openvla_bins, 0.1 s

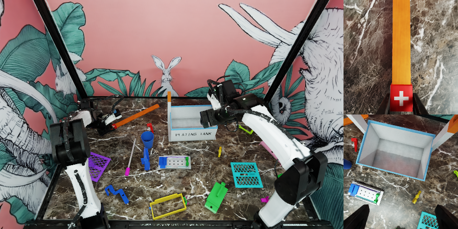R 174 22 827, -19 21 96, 95 -19 23, 93. L -323 69 1044, 33 23 92, 54 75 -38, 28. Camera 887, 1 -64 -76

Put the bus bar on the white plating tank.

124 124 132 131 127 125 255 127 125 128 135 128 130 38
